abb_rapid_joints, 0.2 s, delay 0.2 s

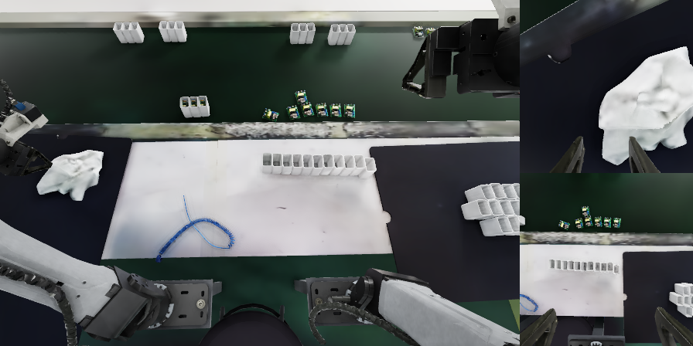R joints -12 77 98 -85 -7 -11, 271 -237 354, 46 3 -89, 2 -100 -2, 93. L joints 51 127 95 -54 14 76, 306 513 62, 22 -10 -97, -43 -90 -1, 43. Camera 50 4 602, 37 -1 -93, -2 -100 1
T_ROB_R: MoveAbsJ [-12.0,76.7,97.7,-84.7,-7.0,-11.3], vmax, fine, tool0;
T_ROB_R: g_MoveTo 93.2;
T_ROB_L: MoveAbsJ [50.5,127.5,95.2,-53.8,13.7,75.8], vmax, fine, tool0;
T_ROB_L: g_MoveTo 42.7;

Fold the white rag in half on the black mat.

T_ROB_L: MoveAbsJ [50.9,128.5,96.4,-55.3,14.3,76.7], vmax, fine, tool0;
T_ROB_L: g_MoveTo 41.5;
